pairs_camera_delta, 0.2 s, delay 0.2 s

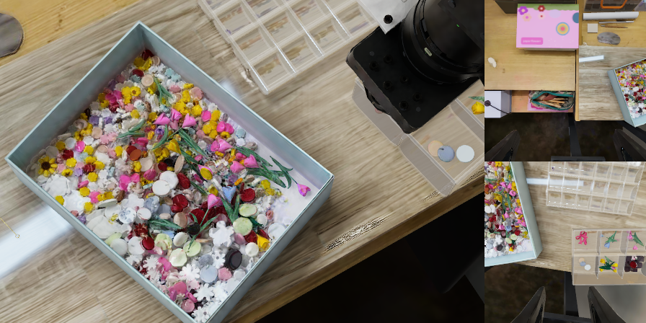R 115 -60 737, -12 17 98, 77 -61 20, 44. L -282 86 532, -24 -9 97, 86 -49 16, 95. Camera 844, 0 -31 -95

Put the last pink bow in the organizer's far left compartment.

done
